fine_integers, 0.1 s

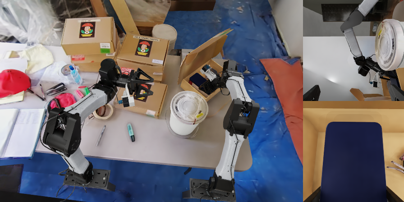R 563 -281 62, 40 42 -81, 71 -70 -1, 76. L 345 29 307, -15 -99 0, 1 0 -100, 94. Camera -81 -5 916, 50 3 -86, 9 -100 2
56286,-28135,6202,-25650,-10661,-8182,7563,34451,2888,30712,-1709,-21458,21496,9382

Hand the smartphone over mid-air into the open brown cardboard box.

56935,-28232,5136,-25729,-10643,-8399,6202,34449,2882,30712,-1711,-21458,21496,9460
